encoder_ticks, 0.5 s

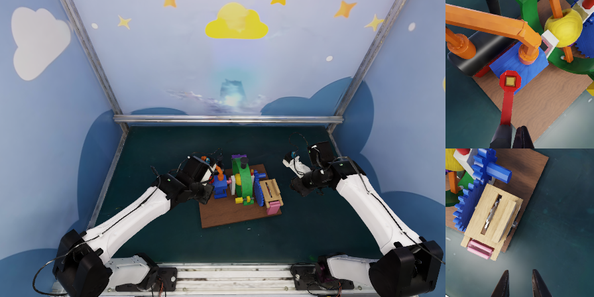R joints 11 73 64 -59 -10 -22, 276 -223 175, 34 24 -91, 57 -82 0, 22. L joints -37 73 59 -42 -2 -7, 264 108 167, 47 -31 -83, -51 -86 3, 0. Camera -132 60 879, 64 -2 -77, -1 -100 2
2171,2879,2781,1373,1935,1793,22,1631,2877,2714,1571,2028,1963,0

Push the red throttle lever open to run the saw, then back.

2171,2879,2781,1373,1935,1793,23,1786,2915,2741,1552,2245,2332,0
